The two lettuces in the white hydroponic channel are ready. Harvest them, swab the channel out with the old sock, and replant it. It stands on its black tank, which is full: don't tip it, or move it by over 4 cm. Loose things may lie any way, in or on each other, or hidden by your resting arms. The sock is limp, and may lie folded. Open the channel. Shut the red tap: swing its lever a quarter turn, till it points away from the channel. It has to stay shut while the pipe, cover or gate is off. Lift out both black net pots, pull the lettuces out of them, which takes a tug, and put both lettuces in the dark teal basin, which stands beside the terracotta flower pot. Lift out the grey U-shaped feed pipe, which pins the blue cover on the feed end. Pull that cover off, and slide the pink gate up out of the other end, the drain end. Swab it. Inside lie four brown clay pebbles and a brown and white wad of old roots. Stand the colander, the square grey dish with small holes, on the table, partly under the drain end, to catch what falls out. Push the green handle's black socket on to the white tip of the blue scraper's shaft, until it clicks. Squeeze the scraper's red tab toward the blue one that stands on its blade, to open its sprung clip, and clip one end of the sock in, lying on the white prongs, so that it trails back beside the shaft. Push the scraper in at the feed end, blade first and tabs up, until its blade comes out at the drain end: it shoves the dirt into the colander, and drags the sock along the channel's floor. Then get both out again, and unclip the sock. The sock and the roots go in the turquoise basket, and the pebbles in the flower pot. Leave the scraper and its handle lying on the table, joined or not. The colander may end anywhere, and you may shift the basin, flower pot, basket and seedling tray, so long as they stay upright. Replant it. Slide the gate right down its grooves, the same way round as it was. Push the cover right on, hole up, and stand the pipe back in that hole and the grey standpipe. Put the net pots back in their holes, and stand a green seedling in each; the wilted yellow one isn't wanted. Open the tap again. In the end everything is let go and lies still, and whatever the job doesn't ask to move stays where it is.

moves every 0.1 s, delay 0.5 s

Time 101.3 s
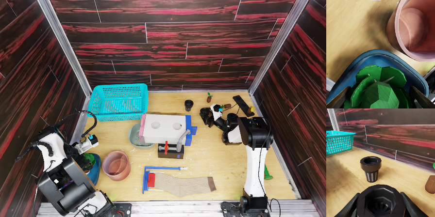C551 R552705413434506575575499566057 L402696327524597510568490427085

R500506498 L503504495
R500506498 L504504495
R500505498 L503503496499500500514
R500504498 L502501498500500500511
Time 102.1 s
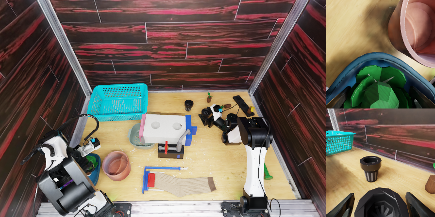C551 R552705413434506575575500566075 L402699327523597510568491427085

hold
hold
hold
hold
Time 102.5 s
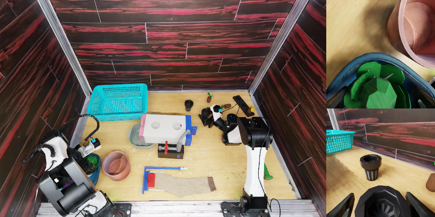C551 R552706413434507575575501566075 L403699327523597510568491427094

R506497489500498498500 L503486494498500498500
R514495477500497497500 L505472489495500496500
R521489466499497491500 L504453490496498498500
R524475463501495485500 L503441494497496501500
R517462465502492479500 L514441500499494506500
R510462465500489474500 L527447504500492509500
R503474462495486473500 L549458511504494510500
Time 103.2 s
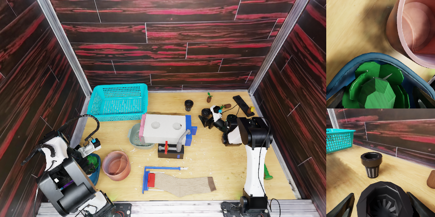C551 R554710409435511575576503566075 L403698326525597508568489428094

R499487457489484473500 L559466516507494510500
R496498452483480475465 L568474520510496507500
R494497451481477478465 L570479524511497504500
R488492446481472481480 L571484528513497500460
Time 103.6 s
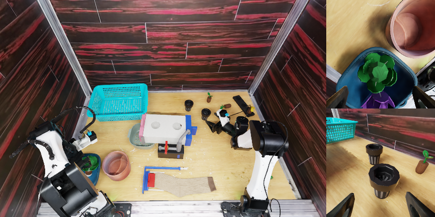C551 R562700399436522574574489567075 L406681329517598511570496429094

R483489439480468485500 L574485532515496497460
R476487432478463489500 L576485533515494493460
R470483427476459493500 L580485535515493491480
R467483435477462498500 L582486536513490488489
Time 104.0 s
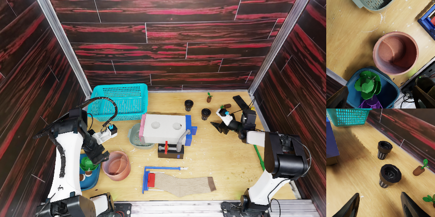C551 R563694390435545561558477578041 L430672332511598516563506423094

R466488443476467501500 L585487535512489486500
R476494455480478503500 L585487534510485484500
R485494468486487504500 L586487533509483483500
R492492478491494504500 L586487533507480483500
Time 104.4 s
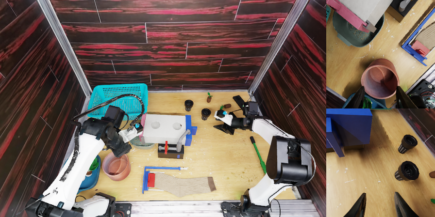C551 R561690380432563538533480592040 L453671336514596523558511419042

R494491486494497504500 L585487532506479483500
R494491491496498504500 L576487529505482485500
R494491493496499504500 L566488526505486487500
R494492495497499504500 L542489521505490490500
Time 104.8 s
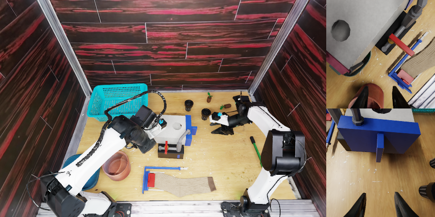C551 R553688368429570506503494600040 L479671341522593528561509421036

R495495496497500503500 L523490517505492493500
R496497497 L510490514505494495500
R498499498 L508490513505496496500
L508490513505498496500
